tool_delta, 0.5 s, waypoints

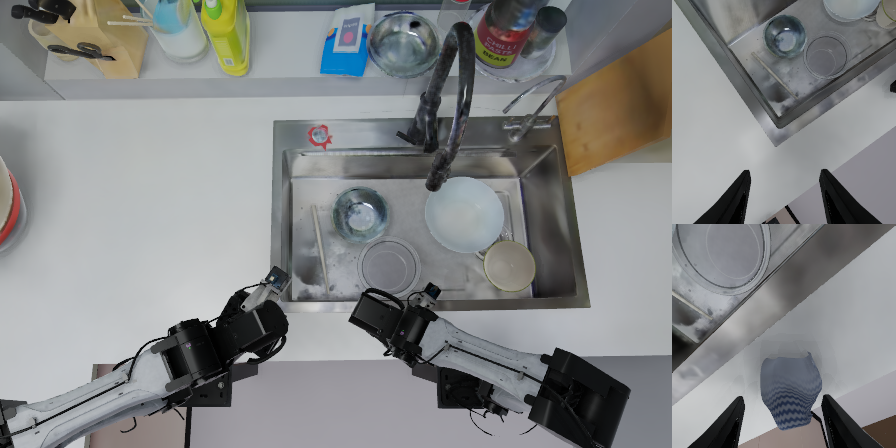R 120 1008 23, -1 100 0, 78 1 -63, 65. L -122 902 66, 25 89 38, 83 0 -56, 59. Camera 1239, 0 97 25, 100 0 0

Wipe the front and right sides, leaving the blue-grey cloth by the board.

R501506505498500500458 L500500500500500500501
